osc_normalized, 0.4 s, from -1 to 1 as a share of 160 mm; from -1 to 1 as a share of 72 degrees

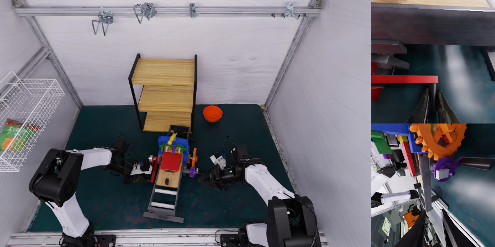R 203 -139 121, 3 88 -48, -10 -48 -87, 30. L 258 113 22, -12 -71 -69, -99 15 2, 16. Camera -139 -67 873, 66 0 -75, -1 -100 0

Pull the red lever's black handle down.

[0.000, 0.000, 0.000, 0.000, 0.000, 0.000, 0.36, -0.002, 0.005, 0.005, -0.002, 0.005, 0.002, 0.66]
